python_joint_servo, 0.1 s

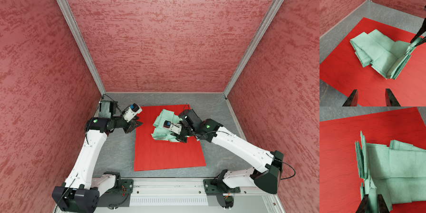R joints 48 78 73 -48 -8 -28, 228 -21 218, 30 52 -80, 95 -26 19, 12. L joints -5 65 70 -55 42 39, 267 168 281, 41 -70 -58, -86 -51 1, 40. Camera -118 62 887, 63 -1 -78, -1 -100 1
right.servo_j([0.834, 1.367, 1.278, -0.832, -0.133, -0.485])
right.gripper.move(0.012)
left.servo_j([-0.088, 1.139, 1.222, -0.960, 0.728, 0.672])
left.gripper.move(0.040)

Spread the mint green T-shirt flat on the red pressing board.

right.servo_j([0.742, 1.414, 1.449, -0.859, -0.194, -0.594])
right.gripper.move(0.000)
